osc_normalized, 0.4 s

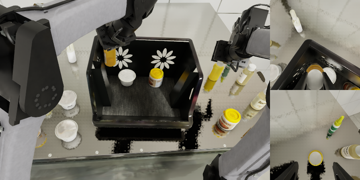R 413 -410 125, 63 -30 -71, -42 -91 1, 61. L 437 2 184, 57 27 -77, 43 -90 0, 27. Camera -74 3 556, 63 -12 -76, -12 -99 5

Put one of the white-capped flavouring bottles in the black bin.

[0.054, -0.020, -0.143, -0.003, 0.003, -0.003, -0.31, 0.018, -0.009, -0.145, 0.013, 0.018, -0.004, 1.00]
